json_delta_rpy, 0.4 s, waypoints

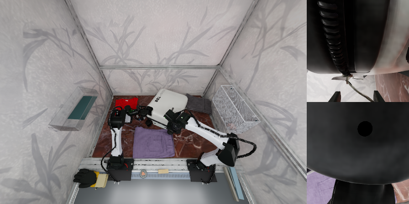R 219 -90 166, 23 8 -97, -40 -90 -17, 44. L 468 130 95, 37 -93 -1, -7 -2 -100, 36. Camera -113 46 892, 64 1 -77, 1 -100 -1

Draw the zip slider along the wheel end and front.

{"right": {"position": {"x": 0.6, "y": 1.0, "z": 0.5}, "rotation": {"roll": 0.5, "pitch": 0.1, "yaw": 0.1}, "grip": 0.00}, "left": {"position": {"x": -8.0, "y": 3.9, "z": 10.0}, "rotation": {"roll": 3.8, "pitch": -4.1, "yaw": -3.7}, "grip": 0.10}}
